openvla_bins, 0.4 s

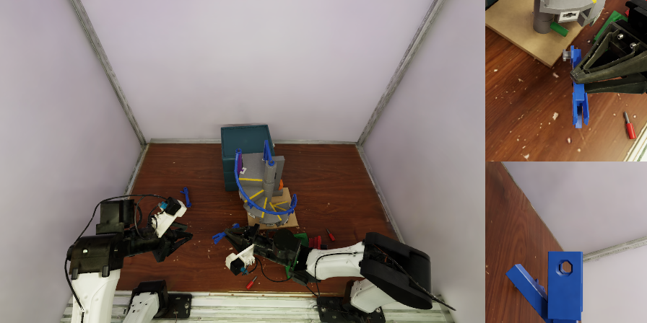R -44 231 723, -92 -23 32, 6 -89 -45, 10. L -158 197 627, 69 7 72, 61 48 -63, 31. Camera 874, 0 -64 -77

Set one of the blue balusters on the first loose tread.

121 123 129 130 128 127 0 128 128 128 128 128 128 81
